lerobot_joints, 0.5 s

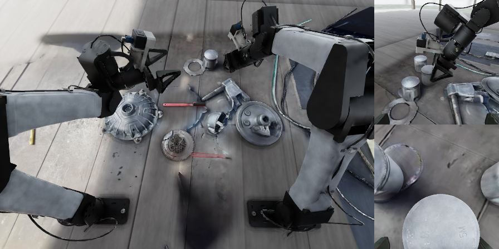R joints 7 129 99 -29 -12 -17, 542 -178 49, 48 28 -83, 47 -88 -3, 77. L joints -13 101 47 47 49 4, 406 56 187, 47 -88 -8, -88 -47 3, 91. Camera 52 -5 548, 39 2 -92, 1 -100 -1
{"right_j1.pos": 6.9, "right_j2.pos": 128.5, "right_j3.pos": 98.9, "right_j4.pos": -29.3, "right_j5.pos": -12.4, "right_j6.pos": -17.0, "right_grip.pos": 83, "left_j1.pos": -13.2, "left_j2.pos": 101.0, "left_j3.pos": 47.1, "left_j4.pos": 46.5, "left_j5.pos": 48.7, "left_j6.pos": 3.9, "left_grip.pos": 99}

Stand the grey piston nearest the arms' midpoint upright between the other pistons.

{"right_j1.pos": 5.5, "right_j2.pos": 118.7, "right_j3.pos": 100.9, "right_j4.pos": -37.5, "right_j5.pos": -13.1, "right_j6.pos": -18.4, "right_grip.pos": 85, "left_j1.pos": -13.1, "left_j2.pos": 101.0, "left_j3.pos": 47.1, "left_j4.pos": 46.5, "left_j5.pos": 48.7, "left_j6.pos": 3.9, "left_grip.pos": 100}
